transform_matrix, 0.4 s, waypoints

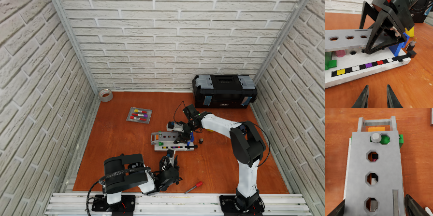R 334 1 59, -5 62 -78, 100 3 -4, 74. L 216 12 51, 87 -37 -34, -34 -93 14, 26. Camera -118 80 895, 62 0 -78, 0 -100 1
right matrix: -0.001 0.999 -0.050 0.334 0.782 0.032 0.623 0.001 0.624 -0.039 -0.781 0.059; gripper: 0.074
left matrix: 0.365 -0.338 0.867 0.216 0.007 -0.931 -0.366 0.012 0.931 0.139 -0.337 0.051; gripper: 0.026

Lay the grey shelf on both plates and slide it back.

right matrix: -0.024 1.000 -0.013 0.345 0.766 0.027 0.642 0.004 0.642 0.005 -0.767 0.074; gripper: 0.073
left matrix: 0.374 -0.332 0.866 0.215 0.009 -0.932 -0.361 0.012 0.927 0.143 -0.346 0.051
